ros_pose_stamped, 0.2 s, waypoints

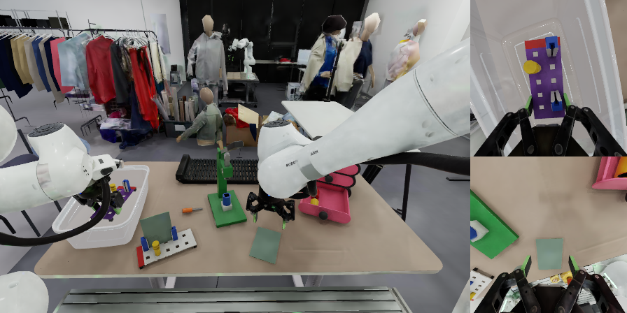R 365 -123 56, -3 -5 -100, -35 -94 6, 84. L 423 419 58, 25 -3 -97, -9 -100 0, 70. Camera -118 11 589, 86 -3 -50, -2 -100 2
right_pose: {position: {x: 0.3652, y: -0.1233, z: 0.0565}, orientation: {x: 0.984, y: -0.177, z: -0.012, w: 0.030}}
right_gripper: {position: 0.0836}
left_pose: {position: {x: 0.4233, y: 0.4190, z: 0.0583}, orientation: {x: 0.991, y: -0.045, z: 0.124, w: 0.007}}
left_gripper: {position: 0.0705}

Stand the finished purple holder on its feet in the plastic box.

right_pose: {position: {x: 0.3650, y: -0.1235, z: 0.0566}, orientation: {x: 0.984, y: -0.176, z: -0.012, w: 0.029}}
left_pose: {position: {x: 0.4232, y: 0.4195, z: 0.0434}, orientation: {x: 0.991, y: -0.045, z: 0.125, w: 0.007}}
left_gripper: {position: 0.0305}
